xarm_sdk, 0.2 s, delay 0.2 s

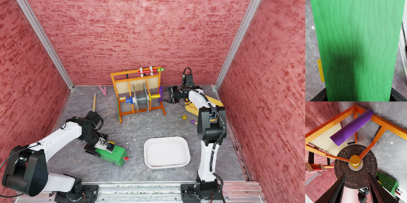R 502 -136 162, 34 78 -53, -71 -16 -68, 49. L 199 208 73, -7 -23 -97, -93 37 -2, 70. Camera -131 -60 883, 63 -1 -77, -1 -100 0
right.set_servo_cartesian([501.6, -136.1, 162.1, -127.9, 30.1, -44.7])
right.set_gripper_position(448)
left.set_servo_cartesian([198.9, 207.5, 72.9, -178.8, -14.1, -112.1])
left.set_gripper_position(643)

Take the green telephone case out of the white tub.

right.set_servo_cartesian([501.6, -136.1, 161.9, -128.0, 30.2, -44.8])
right.set_gripper_position(460)
left.set_servo_cartesian([194.1, 208.0, 72.2, -179.6, -14.4, -111.9])
left.set_gripper_position(522)
